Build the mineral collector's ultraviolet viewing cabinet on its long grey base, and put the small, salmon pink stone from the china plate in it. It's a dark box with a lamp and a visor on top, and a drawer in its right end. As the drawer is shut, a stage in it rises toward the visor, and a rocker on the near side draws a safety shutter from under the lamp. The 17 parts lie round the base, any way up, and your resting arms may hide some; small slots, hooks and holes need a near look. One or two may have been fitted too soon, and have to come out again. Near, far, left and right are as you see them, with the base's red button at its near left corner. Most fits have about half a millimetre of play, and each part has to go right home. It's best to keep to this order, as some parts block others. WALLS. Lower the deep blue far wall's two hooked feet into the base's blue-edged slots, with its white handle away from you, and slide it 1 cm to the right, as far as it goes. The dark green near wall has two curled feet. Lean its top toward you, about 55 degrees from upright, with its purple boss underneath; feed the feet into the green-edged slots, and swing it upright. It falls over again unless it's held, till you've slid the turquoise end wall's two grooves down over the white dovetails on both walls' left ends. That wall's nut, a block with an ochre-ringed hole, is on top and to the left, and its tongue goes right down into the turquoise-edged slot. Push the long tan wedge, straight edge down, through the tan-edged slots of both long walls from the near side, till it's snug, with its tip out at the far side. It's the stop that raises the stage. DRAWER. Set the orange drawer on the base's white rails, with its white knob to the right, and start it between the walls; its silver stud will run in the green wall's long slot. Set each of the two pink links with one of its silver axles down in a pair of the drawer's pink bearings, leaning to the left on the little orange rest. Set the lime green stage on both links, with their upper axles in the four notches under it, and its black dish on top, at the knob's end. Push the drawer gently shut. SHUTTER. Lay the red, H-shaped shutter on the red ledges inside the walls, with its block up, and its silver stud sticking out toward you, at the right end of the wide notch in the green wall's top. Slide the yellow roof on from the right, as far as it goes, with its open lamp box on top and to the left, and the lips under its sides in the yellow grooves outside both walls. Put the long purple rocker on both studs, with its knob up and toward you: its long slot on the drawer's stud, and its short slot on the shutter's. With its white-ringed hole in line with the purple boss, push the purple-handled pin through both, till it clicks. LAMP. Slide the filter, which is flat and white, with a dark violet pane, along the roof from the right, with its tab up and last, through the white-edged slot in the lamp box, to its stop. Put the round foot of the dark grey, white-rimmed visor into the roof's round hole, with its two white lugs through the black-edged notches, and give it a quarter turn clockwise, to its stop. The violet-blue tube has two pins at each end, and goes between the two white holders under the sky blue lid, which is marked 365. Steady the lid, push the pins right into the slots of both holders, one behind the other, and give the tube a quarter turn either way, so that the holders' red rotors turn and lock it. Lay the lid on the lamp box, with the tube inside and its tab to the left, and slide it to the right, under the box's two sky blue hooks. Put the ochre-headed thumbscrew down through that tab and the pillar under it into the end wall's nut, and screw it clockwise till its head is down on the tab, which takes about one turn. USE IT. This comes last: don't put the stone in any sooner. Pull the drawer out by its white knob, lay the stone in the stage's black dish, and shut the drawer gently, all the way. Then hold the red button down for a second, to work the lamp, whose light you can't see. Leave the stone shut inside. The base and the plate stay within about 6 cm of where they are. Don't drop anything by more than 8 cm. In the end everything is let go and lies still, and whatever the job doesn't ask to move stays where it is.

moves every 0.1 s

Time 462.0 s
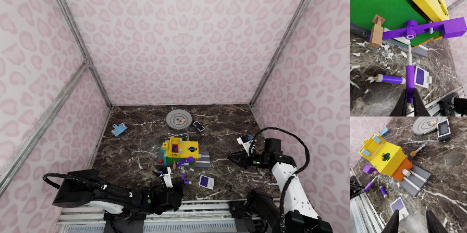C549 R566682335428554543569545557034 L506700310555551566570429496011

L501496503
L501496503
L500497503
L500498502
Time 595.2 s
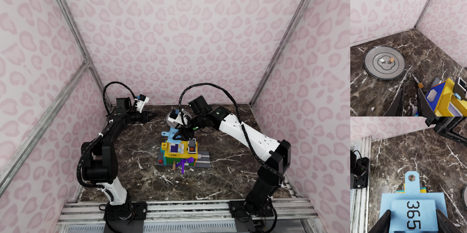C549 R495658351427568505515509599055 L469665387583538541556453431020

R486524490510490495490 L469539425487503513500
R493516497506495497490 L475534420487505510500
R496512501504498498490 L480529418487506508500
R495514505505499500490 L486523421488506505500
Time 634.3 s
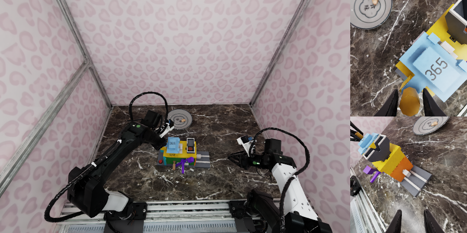C549 R566682334428554544568545558027 L482676351534589531566501425036

L493497490496500502500
L486493478492501504500
L478480477488485502500
L475465482488470498500
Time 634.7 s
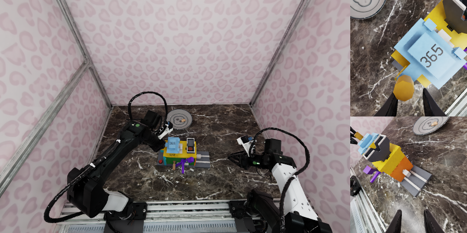C549 R566682334428554544568545558027 L479674347530592525569498427036

L480467491485453497500
L486478495481442498500
L492495497478435500500
L495507498476431502500
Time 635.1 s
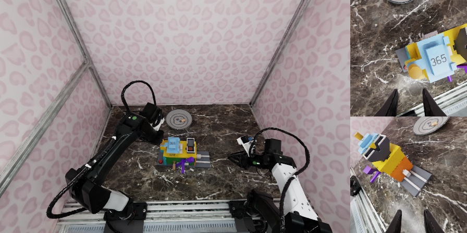C549 R566682334428554544568545558027 L476666347520595525595488470036

L496510497479428504500
L494506498483425507500
L497503500489430508500
L499503502493436509500
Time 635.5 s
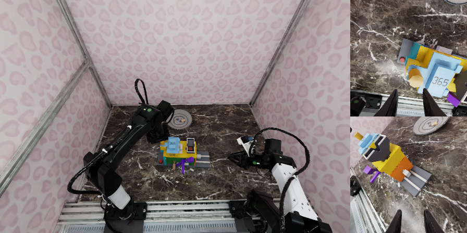C549 R566682334428554544568545558027 L479667348503599517594492534036

L500504502496449509500
L501504502497460509500
L500503501498473507500
L499502500499483506500
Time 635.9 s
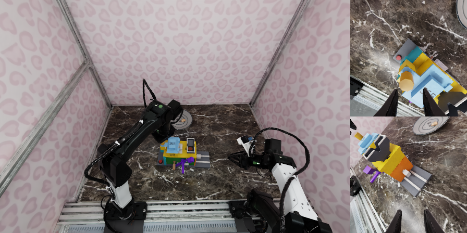C549 R566682334428554544568545558027 L482668350493599514577496564036

L496502498499489505500
L495501497499493505500
L494501498498495505500
L495502498498497505500
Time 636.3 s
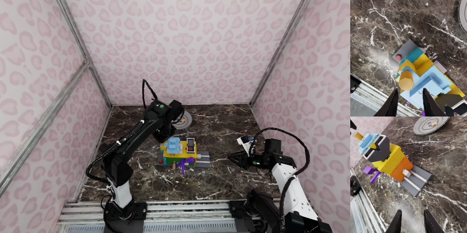C549 R566682334428554544568545558027 L482668350492599515573496568036

L495502498498497505500
L495503498498498505500
L495502498498498504500
L496501498
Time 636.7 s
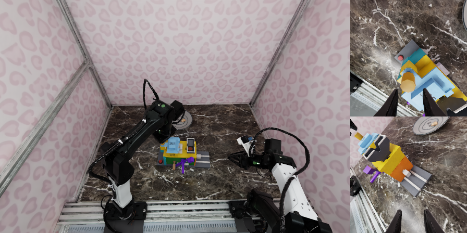C549 R566682334428554544568545558027 L482669350489599513572499569036

L498500499
L499499499
hold
hold
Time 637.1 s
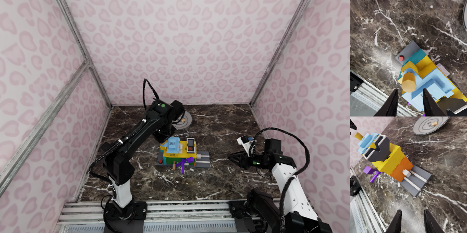C549 R566682334428554544568545558027 L481668350488598513572500570036

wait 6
L500504502501500499500
L500508504
L500511505
L500512506
L502511507503501497500
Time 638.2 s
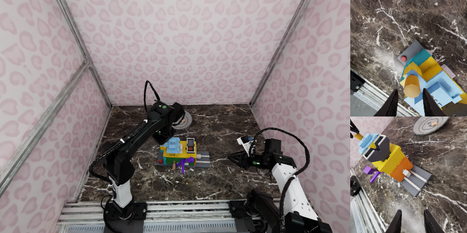C549 R566682334428554544568545558027 L480672349486598510572503570036

L503507507504501496500
L502504507504501496500
L501502506504500496500
L499503504503500497500
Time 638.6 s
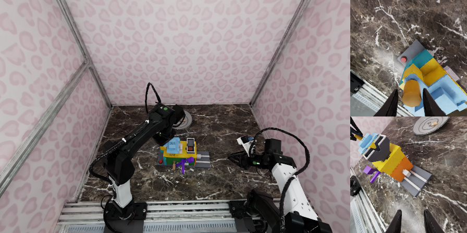C549 R566682334428554544568545558027 L480675349485598509572505570036

L499501504503500497500
L500499505504500496500
L501497506505500496500
L500496506505500496500
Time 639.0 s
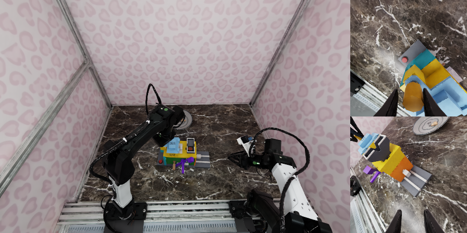C549 R566682334428554544568545558027 L480676349484598508572506570036

L500495506505500496500
L500495506505500496500
L500495505504500496500
L501497504503500497500
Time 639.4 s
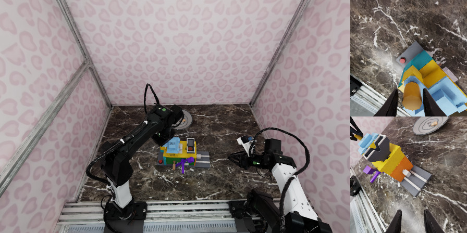C549 R566682334428554544568545558027 L480675350487598512571501570036

L501499502
hold
hold
hold
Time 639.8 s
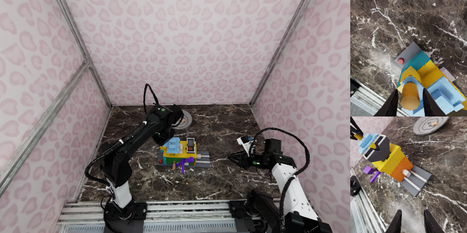C549 R566682334428554544568545558027 L480675350488598513572499570036

hold
L500501499499500500495
L500501499499500500495
L500501499499500500495
L500501499499500500495
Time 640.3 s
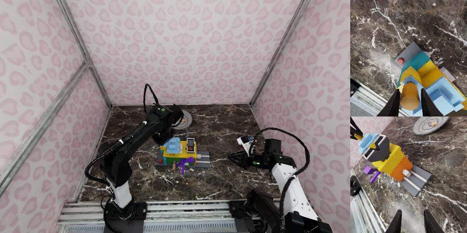C549 R566682334428554544568545558027 L480675350488598513572499570030

L500501499499500500495
L500500499499500500495
L500500499499500501495
L500500499499500501495
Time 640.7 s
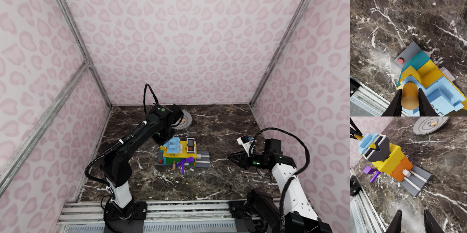C549 R566682334428554544568545558027 L480675350488598513572499570024

L500500499499500501495
L500500500500500501495
L500500499500500501495
L500500499500500501508
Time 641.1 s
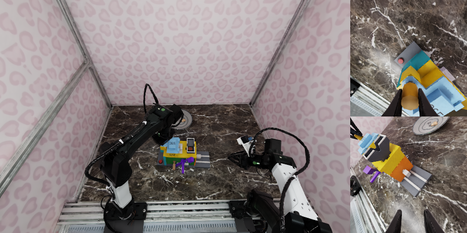C549 R566682334428554544568545558027 L480675350488598513572499570023

hold
hold
hold
L502500503500513501500
L504500505501525501500
